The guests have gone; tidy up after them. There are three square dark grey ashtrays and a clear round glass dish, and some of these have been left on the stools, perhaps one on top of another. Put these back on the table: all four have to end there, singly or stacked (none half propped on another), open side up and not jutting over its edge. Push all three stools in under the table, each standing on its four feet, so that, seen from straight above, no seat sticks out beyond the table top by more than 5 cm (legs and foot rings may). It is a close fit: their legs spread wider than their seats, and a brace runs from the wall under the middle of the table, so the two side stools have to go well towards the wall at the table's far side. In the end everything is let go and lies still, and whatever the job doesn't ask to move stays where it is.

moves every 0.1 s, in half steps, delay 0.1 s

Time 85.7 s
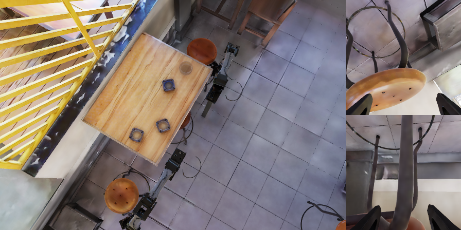C576 R569999491440570540444499417076 L408999185456588517418468453091

R513482502498502501516
R521476499499504503505
R541452487
R561428482
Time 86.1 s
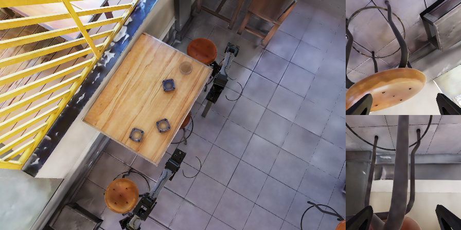C576 R570999488440570538445499417091 L408999185456588517418468453091

R573410489501502502500
R573404505
R571404530504490495500
R568404541499486491500
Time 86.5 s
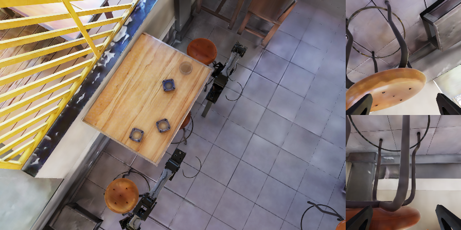C576 R581999486443571540444502417091 L408999185456588517418468453091

R574402573498476480500
R581400596495468473500
R579406628501458462500
R563410637502448457500
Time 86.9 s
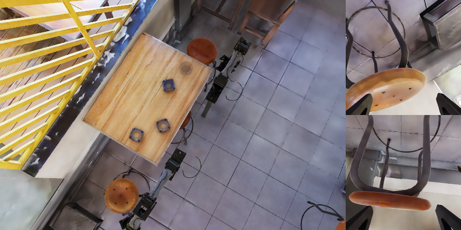C576 R594999501448578535458513410091 L408999185456588517418468453091

R529426634506442455500
R509440625507442456500
R497454604507452465500
R493472586505460474500
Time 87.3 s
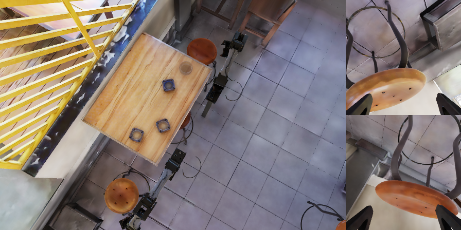C576 R597999528459586531494531405091 L408999185456588517418468453091

R492498542497476483500
R493512511490486492500
R497508490486496497500
R504498495490500499500
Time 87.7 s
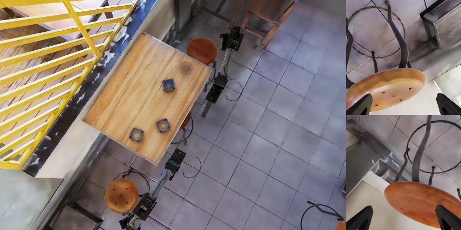C576 R595999535462588528508533406091 L408999185456588517418468453091

R507490500493504500500
R507488503
R505490501
R505490501496504500500
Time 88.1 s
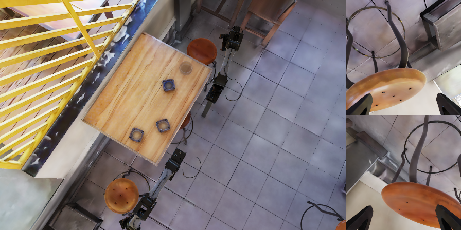C576 R595999534462589526509532406091 L408999185456588517418468453091

R505492501
R505492504
R503496501
R503496501
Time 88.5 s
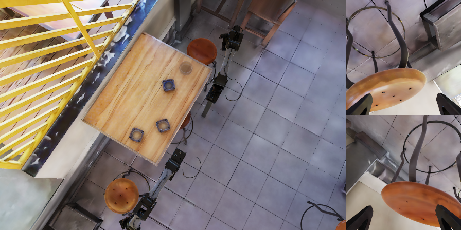C576 R595999534462589525509530405091 L408999184456588517418468453091

R504496502
R502496503
R502496503
R502496503
